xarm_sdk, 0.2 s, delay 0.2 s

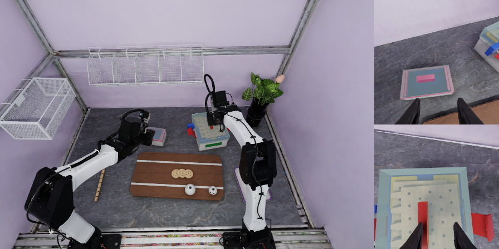R 524 -211 139, 57 4 -82, 14 -99 4, 39. L 438 114 164, 78 -25 -57, -32 -95 -3, 46. Camera -118 -63 881, 64 -1 -77, -2 -100 -1
right.set_servo_cartesian([524.0, -210.9, 139.3, 176.9, -34.8, 9.6])
right.set_gripper_position(363)
left.set_servo_cartesian([437.9, 114.2, 164.2, -177.3, -55.0, -20.9])
left.set_gripper_position(431)

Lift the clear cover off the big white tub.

right.set_servo_cartesian([522.3, -190.9, 149.2, 180.3, -35.9, 10.0])
right.set_gripper_position(371)
left.set_servo_cartesian([438.0, 114.0, 164.4, -177.4, -55.0, -20.8])
left.set_gripper_position(429)
